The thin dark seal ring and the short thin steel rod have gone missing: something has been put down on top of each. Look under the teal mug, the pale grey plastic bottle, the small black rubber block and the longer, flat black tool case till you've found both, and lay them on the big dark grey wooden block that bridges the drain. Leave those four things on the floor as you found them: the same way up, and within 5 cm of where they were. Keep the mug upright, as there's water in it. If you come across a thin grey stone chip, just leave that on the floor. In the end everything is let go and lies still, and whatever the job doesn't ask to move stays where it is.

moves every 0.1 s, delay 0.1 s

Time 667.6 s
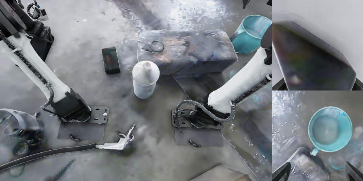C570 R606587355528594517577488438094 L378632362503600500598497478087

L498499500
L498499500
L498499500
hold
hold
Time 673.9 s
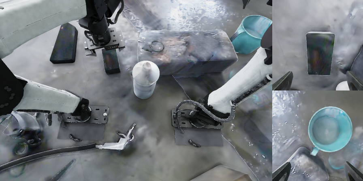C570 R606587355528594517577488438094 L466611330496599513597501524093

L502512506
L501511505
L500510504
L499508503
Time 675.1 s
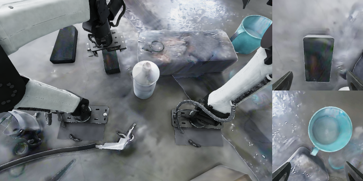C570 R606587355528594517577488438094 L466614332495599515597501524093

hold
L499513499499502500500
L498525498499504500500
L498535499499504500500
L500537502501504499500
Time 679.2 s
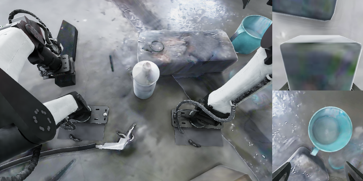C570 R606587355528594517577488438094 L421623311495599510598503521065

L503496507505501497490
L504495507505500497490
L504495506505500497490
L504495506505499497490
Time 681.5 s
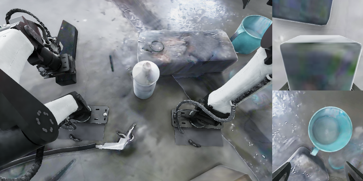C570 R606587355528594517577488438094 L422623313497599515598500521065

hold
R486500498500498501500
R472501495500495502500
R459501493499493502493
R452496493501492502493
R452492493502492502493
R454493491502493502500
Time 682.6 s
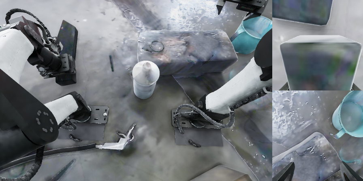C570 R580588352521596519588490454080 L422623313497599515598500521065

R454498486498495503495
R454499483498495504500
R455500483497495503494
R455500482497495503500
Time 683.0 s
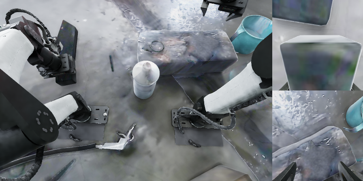C570 R565589351517596520592492462073 L422623313497599515598500521065

R455500482497495503494
R456500482497495503500
R457500481496495503494
R458499481496495503500
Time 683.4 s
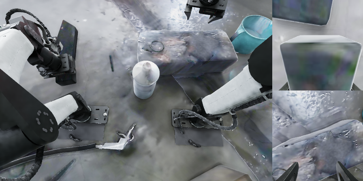C570 R550589349512597520596494471066 L422623313497599515598500521065

R458500481496495502494
R458500482496495502500
R458500484496496502495
R458500486496496502500
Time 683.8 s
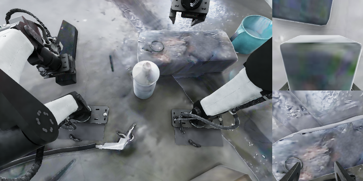C570 R536590345508598519598496480059 L422623313497599515598500521065

R458501488495496502494
R457502488495495502500
R457503488495495501494
R458502487495495501500
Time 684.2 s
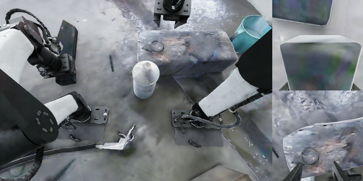C570 R521590342504598518599498488052 L422623313497599515598500521065

R458503487495495501495
R459504487494495500500
R459507487494495500500
R459510486494494499500
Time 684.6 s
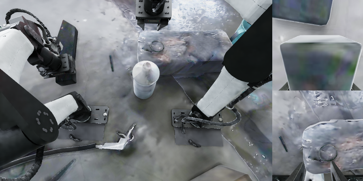C570 R507591340501599516600500497046 L422623313497599515598500521065

R461513485493494499500
R462515485493494499500
R463517486493494499495
R463520485493494498495
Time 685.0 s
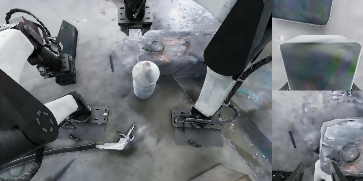C570 R493595338499599512600500506045 L422623313497599515598500521065

R463522486493494498500
R463523486493494498500
R464524486493494498500
R465524486494494498500
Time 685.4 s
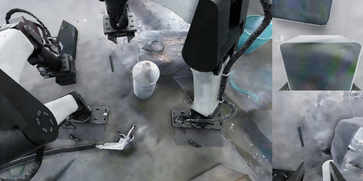C570 R481602335499600506599500514042 L422623313497599515598500521065

R477517488495496498500
R480518490496497498500
R483517493496497498500
R481518494496497498500
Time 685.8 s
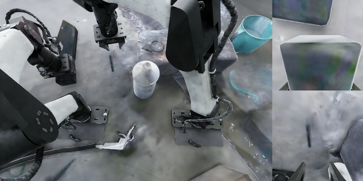C570 R473607332500600502598500520042 L422623313497599515598500521065

R485516493497497498500
R489516493497498498500
R492514496
R493515498
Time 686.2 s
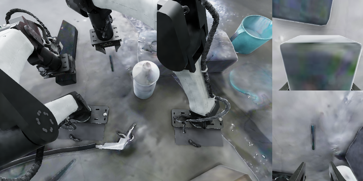C570 R469611331501600500598499522042 L422623313497599515598500521065

R492516499
R492515499
R493516498
R494517497
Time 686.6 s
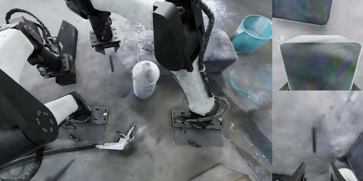C570 R468614332500600500598500522042 L422623313497599515598500521065

R494516497
R496514495
R498514494498499498500
R499512494498499498500
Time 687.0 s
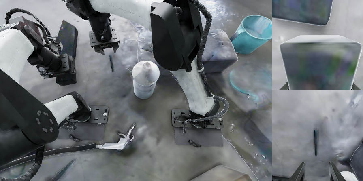C570 R467615333499600501598500522042 L422623313497599515598500521065

R499512493498499498500
R499510493498499498500
R499509494498500498500
R500507496
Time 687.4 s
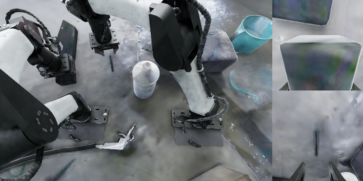C570 R467616332500600501597500522042 L422623313497599515598500521065

R501505498
R501502500
hold
hold
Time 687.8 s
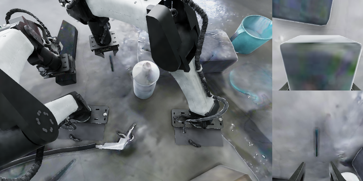C570 R466618331501600499597499523042 L422623313497599515598500521065

hold
hold
hold
R500512500
R500525499
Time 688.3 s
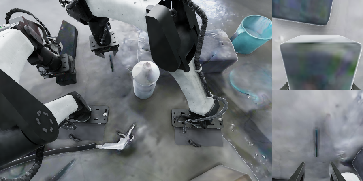C570 R466619331501600499598499522042 L422623313497599515598500521065

R501536498
R499537499
R495529502501501502500
R493523503502501503500
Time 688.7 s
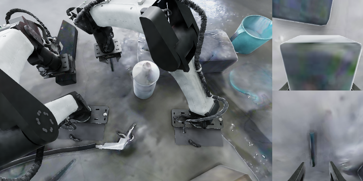C570 R468629330504600498598497522042 L422623313497599515598500521065

R493517503502501503500
R496515501
R497510501501500501483
R498508500500500500483
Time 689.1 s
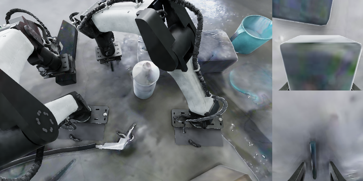C570 R467633330501600498598499521038 L422623313497599515598500521065

R500508500501500499491
R501508499
R501508499
R501508499
R502508498500499499475
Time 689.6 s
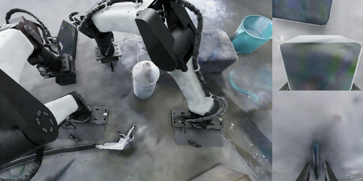C570 R467634331501600499598500520025 L422623313497599515598500521065

R502508498500499499475
R502508498500499499492
R502508498499499499494
R502508498499499499494
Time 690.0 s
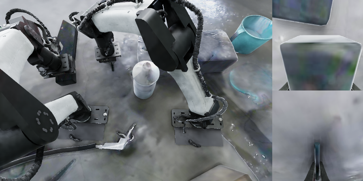C570 R467634331500600499598500520007 L422623313497599515598500521065

R502508498499499499494
R503492498
R504475498
R513456500502499501494
R523437501503500502494
R535421503506500505494
R531429503506500505494
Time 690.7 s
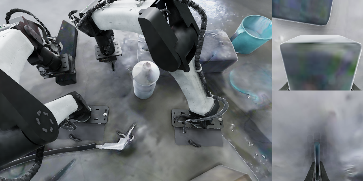C570 R468629330500600499598500520007 L422623313497599515598500521065

R538430506506500505494
R542435506506499503494
R551433504506499502494
R553426503507499504494
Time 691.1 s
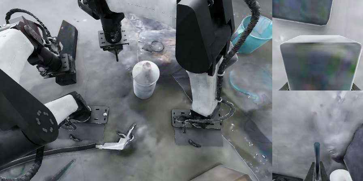C570 R475613331494600504598505519007 L422623313497599515598500521065

R541440502506499503494
R541443500506498503494
R539451498505498501494
R541448500506498502494
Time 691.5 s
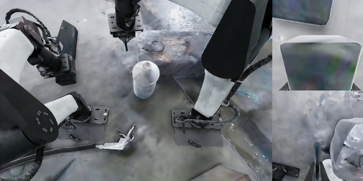C570 R485598333490599509598508518007 L422623313497599515598500521065

R545448501507498503494
R547452501507498503494
R549462501507498502494
R551472499505498500494
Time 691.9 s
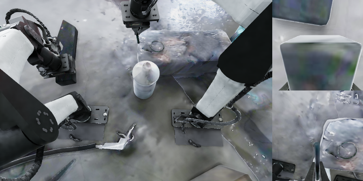C570 R498588335489599512598509517007 L422623313497599515598500521065

R552484496502497498494
R551490496501497497494
R549495496499497497494
R548497496498497497494
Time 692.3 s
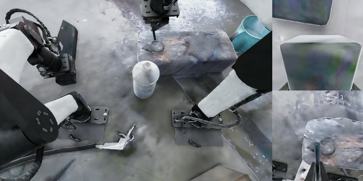C570 R512588337492599512599506516007 L422623313497599515598500521065

R546498496498496498494
R545499494497496498494
R544499493497496498494
R542498494497496498494
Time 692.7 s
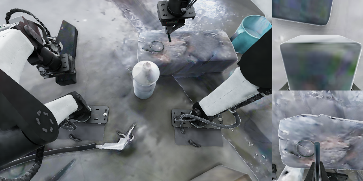C570 R526593338497600506599502514007 L422623313497599515598500521065

R530494493499495499494
R527494493499495499494
R525495492499496499494
R527496493498497499494
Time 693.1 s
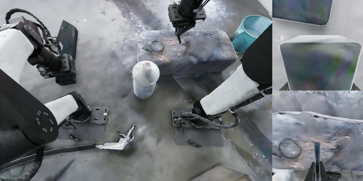C570 R535596339499600501599501516007 L422623313497599515598500521065

R523494494
R516496494500497499494
R511499493500497499494
R510500494
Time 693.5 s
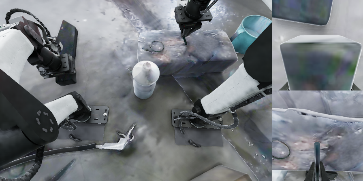C570 R540598339499600499599501516007 L422623313497599515598500521065

R510499498
R510498501503499500494
R510497502504499500494
R509497502504499500494
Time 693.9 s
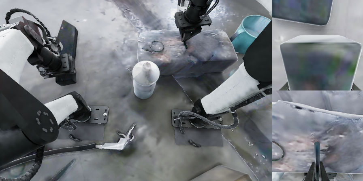C570 R541601337500600495599501517007 L422623313497599515598500521065

R508496502504499500494
R507493502504499500494
R507491502504499500494
R507491501504499500494
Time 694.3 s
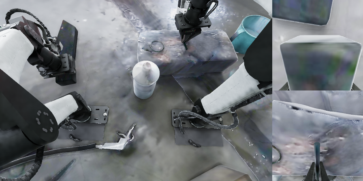C570 R541603337500600496599501517007 L422623313497599515598500521065

R507491501504499500494
R506491501504499500494
R505490500504499500494
R503491500503499500494
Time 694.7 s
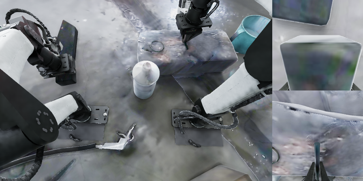C570 R542603337500600496598501517007 L422623313497599515598500521065

R502492500
R502496500
R501498500
hold
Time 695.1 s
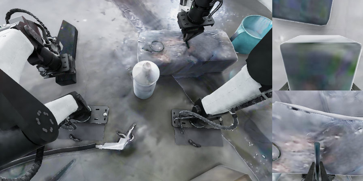C570 R543601337500600499598501518007 L422623313497599515598500521065

hold
hold
hold
hold
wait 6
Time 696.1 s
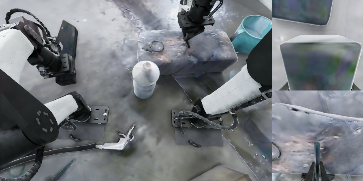C570 R543601337500600499598500518007 L422623313497599515598500521065

hold
hold
hold
R500507500 L507487503
R500515500 L514474506
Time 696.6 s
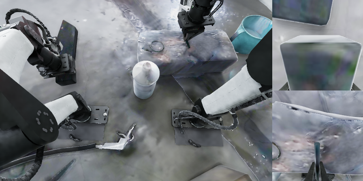C570 R543601337500600499598500518007 L422622313497599515598500521065

R500515500 L512474506
R500518500 L522480508
R499518503 L530489507
R499518504 L541495510
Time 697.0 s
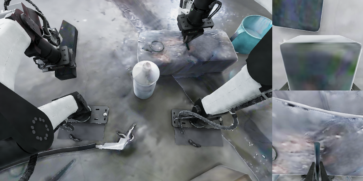C570 R543603336500600497598500518007 L424616316497598517598500520065

R499518504 L541496513499496500490
R499514505502500501524 L538499516500494501490
R499511504502500500524 L536502517499492501490
R499509504502500500518 L535506519500492502490
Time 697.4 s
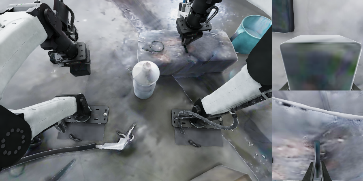C570 R543606336500600497598500518021 L441614319499599514599499514065

R499509503 L535508522502492502490
R499508502 L536511525504493502490
R499509501 L536513527505493502490
R499494501 L536516529506494502490
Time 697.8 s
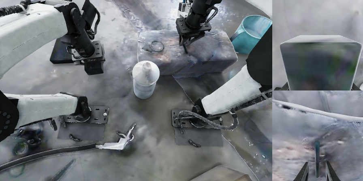C570 R543607337500600498598500518030 L453618322498600509599501516065

R499478502 L536517529506494503490
R500462503505500501533 L528523525506494503490
R500452501507500502533 L521528521506495504490
R501449495509500502540 L510526516506495504490
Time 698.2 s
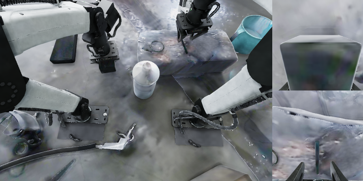C570 R543601339500600503598500518054 L464624328496599509598503518065

R501449492511500502532 L503523510505496504490
R501464492507500502520 L499522505504498504490
R501480493503500501505 L497523501503499504490
R500493495 L497520499502499504530
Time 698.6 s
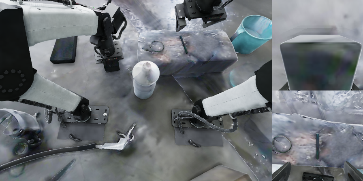C570 R543588339497599515598500518093 L466629331495599513598502521065

R500498496 L497515499501500504530
R500498497 L497511498501500503521
R500497497 L497512495500500504500
R500497498 L496512494499500504500
